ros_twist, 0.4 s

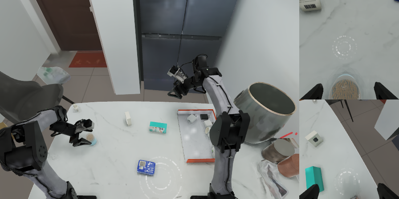R 501 -152 237, 33 66 -68, 89 -46 -2, 84. L 300 294 77, 6 -64 -77, -99 -16 5, 75. Camera -85 -34 846, 64 1 -77, 0 -100 -1

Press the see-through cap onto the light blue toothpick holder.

right_twist: {linear: {x: 0.000, y: 0.000, z: 0.000}, angular: {x: 0.00, y: 0.00, z: 0.00}}
right_gripper: {position: 0.084}
left_twist: {linear: {x: 0.020, y: 0.013, z: 0.074}, angular: {x: 0.04, y: -0.10, z: 0.00}}
left_gripper: {position: 0.075}
